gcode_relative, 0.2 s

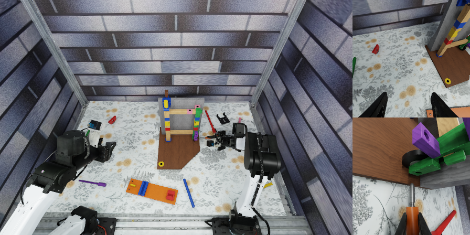R 430 -240 27, 49 70 -52, 71 2 70, 16. L 258 226 262, 79 -25 -57, -30 -95 0, 60. Camera -122 -53 875, 64 0 -77, 0 -100 0

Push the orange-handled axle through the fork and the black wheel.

T1 G91 G1 X0.2 Y0.4 Z0.0 A-0.1 B0.3 C0.0 S0.0
T2 G91 G1 X0.0 Y0.0 Z0.0 A0.0 B0.0 C0.0 S61.2
